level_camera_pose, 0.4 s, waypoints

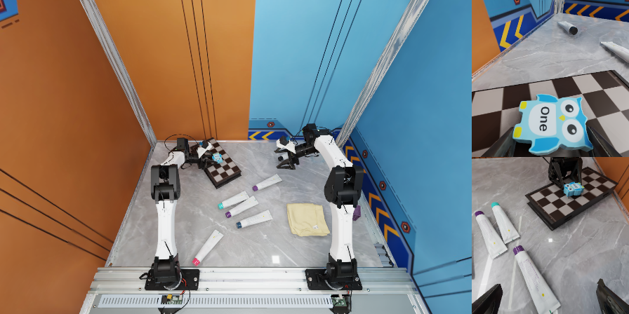R 199 734 610, -83 56 6, 7 0 100, 95. L -129 839 701, 89 36 26, 30 -5 -95, 66. Camera 896, -1 76 65, 100 1 0
R550684403417556506507500600095 L468710425589536526530495405066

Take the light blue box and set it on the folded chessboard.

R550684402417556505507501600095 L465709426587540528532497405025
